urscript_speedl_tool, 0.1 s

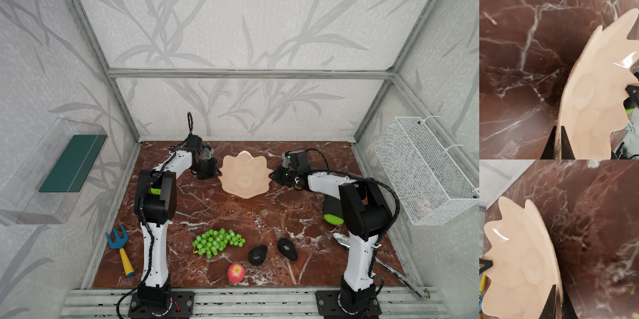R 150 832 599, -54 67 51, 78 63 0, 6. L -77 827 604, 61 76 21, 78 -62 -1, 5. Camera 893, 1 77 64, 100 -1 0

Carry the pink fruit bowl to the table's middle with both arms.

speedl(in_tool([-0.003, 0.016, 0.003, -0.05, -0.01, -0.04]), a=5) # right
rq_move(133) # right
speedl(in_tool([0.001, -0.010, -0.004, 0.04, 0.02, -0.05]), a=5) # left
rq_move(134) # left
